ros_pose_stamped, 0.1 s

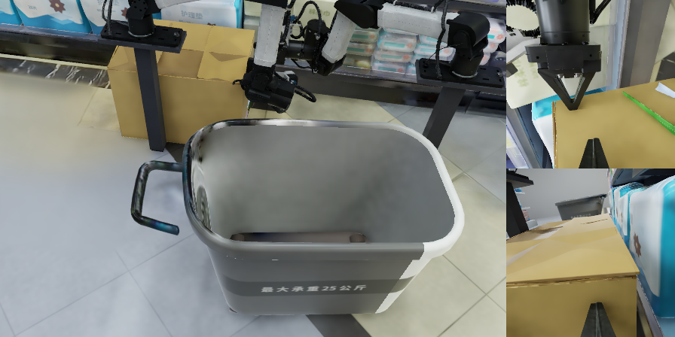R 253 130 249, -9 100 4, 98 9 -15, 0. L 156 110 247, 95 5 -30, -30 1 -95, 0. Camera -1044 0 1203, 64 6 -76, 14 -99 4
right_pose: {position: {x: 0.2533, y: 0.1304, z: 0.2492}, orientation: {x: -0.505, y: -0.474, z: -0.446, w: 0.566}}
right_gripper: {position: 0.0000}
left_pose: {position: {x: 0.1558, y: 0.1104, z: 0.2468}, orientation: {x: -0.577, y: 0.562, z: -0.400, w: 0.437}}
left_gripper: {position: 0.0000}

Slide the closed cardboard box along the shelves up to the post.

right_pose: {position: {x: 0.2288, y: 0.1540, z: 0.2479}, orientation: {x: -0.495, y: -0.473, z: -0.448, w: 0.576}}
left_pose: {position: {x: 0.1592, y: 0.1524, z: 0.2399}, orientation: {x: -0.561, y: 0.582, z: -0.362, w: 0.464}}
